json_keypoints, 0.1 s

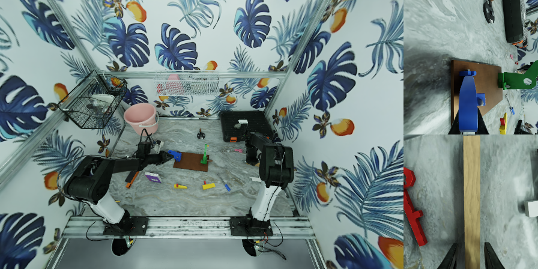R 346 -397 27, -9 -34 -94, -96 27 0, 32. L 367 132 53, 41 -73 -54, -8 -62 78, 13. Camera -56 -61 808, 63 0 -78, 0 -100 0
{"right": {"points": [357.1, -356.6, 139.2, 371.1, -404.1, 26.8, 320.9, -390.0, 26.7]}, "left": {"points": [317.5, 220.2, 118.2, 365.3, 122.0, 65.9, 367.8, 142.1, 40.5]}}

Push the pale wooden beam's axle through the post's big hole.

{"right": {"points": [355.6, -358.1, 132.4, 370.0, -404.7, 19.7, 319.8, -391.4, 19.8]}, "left": {"points": [317.3, 220.5, 118.3, 365.6, 126.2, 61.1, 367.1, 138.5, 45.5]}}
